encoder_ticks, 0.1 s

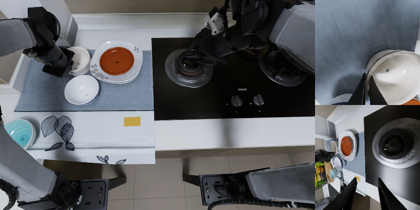R joints 7 95 79 -49 -27 19, 379 -130 167, 32 49 -81, -2 -85 -52, 46. L joints 7 116 82 -42 -8 -63, 427 323 39, 22 17 -96, 93 -34 16, 9. Camera 61 -1 543, 39 -3 -92, -4 -100 2
2124,3129,2944,1493,1745,2263,46,2123,3369,2986,1568,1952,1326,9

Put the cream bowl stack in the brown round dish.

2124,3129,2944,1493,1745,2263,46,2125,3357,3009,1540,1948,1329,0
